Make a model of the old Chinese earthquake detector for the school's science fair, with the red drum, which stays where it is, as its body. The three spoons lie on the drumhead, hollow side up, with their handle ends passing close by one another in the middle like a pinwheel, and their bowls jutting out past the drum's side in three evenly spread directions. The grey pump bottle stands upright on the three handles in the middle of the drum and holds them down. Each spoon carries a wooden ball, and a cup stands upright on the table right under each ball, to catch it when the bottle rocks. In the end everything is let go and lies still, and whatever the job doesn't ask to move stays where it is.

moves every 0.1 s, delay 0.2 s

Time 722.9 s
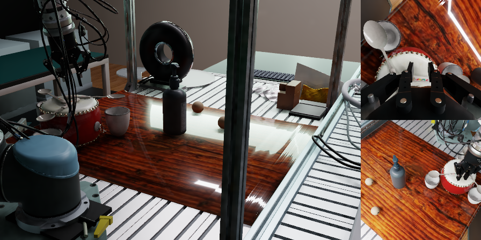C521 R413593552507599511411511456031

R473500494492487504500
R486499496496493502500
R493499498498497501500
R497499498
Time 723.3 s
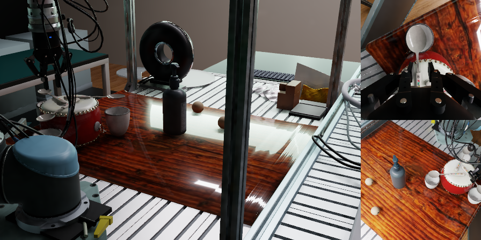C521 R402594551501600501420501440031

R498499499
hold
hold
hold
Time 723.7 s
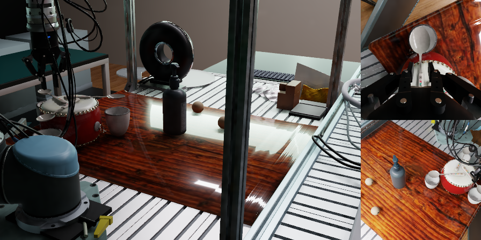C521 R401594551500600500421500439031

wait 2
R500503500
R500506499
R500508499500502500500
R500509498
R499509498
R499508499
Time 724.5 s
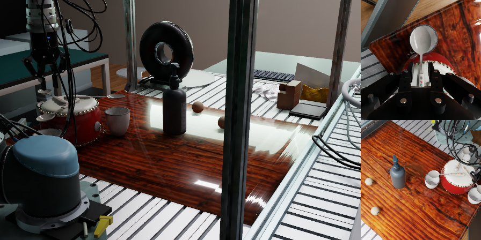C521 R401594551500600500421500439031

R499507499
R500506499
R500506500
R500506500
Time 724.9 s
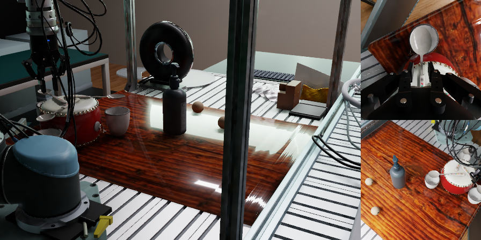C521 R401596550500600500420500440031

R500506500
R500506500
R500506500
R500506500
